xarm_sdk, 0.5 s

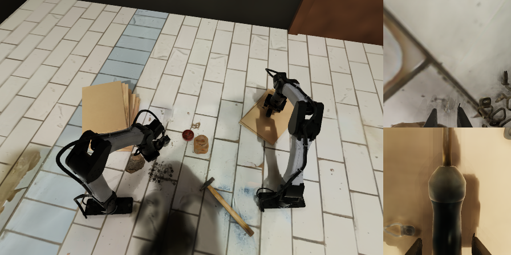R 485 -439 34, 15 -9 -98, -51 -86 0, 45. L 224 214 20, -1 0 -100, -81 -59 1, 18. Camera -185 41 991, 51 -3 -86, -4 -100 1
right.set_servo_cartesian([485.4, -438.7, 33.9, -180.0, -10.1, -30.6])
right.set_gripper_position(420)
left.set_servo_cartesian([224.0, 214.1, 20.1, 179.7, 0.1, -54.1])
left.set_gripper_position(164)

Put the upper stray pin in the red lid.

right.set_servo_cartesian([451.3, -416.9, 77.0, -180.3, -9.4, -24.8])
right.set_gripper_position(483)
left.set_servo_cartesian([223.1, 216.2, 11.4, 179.3, 0.4, -51.8])
left.set_gripper_position(170)
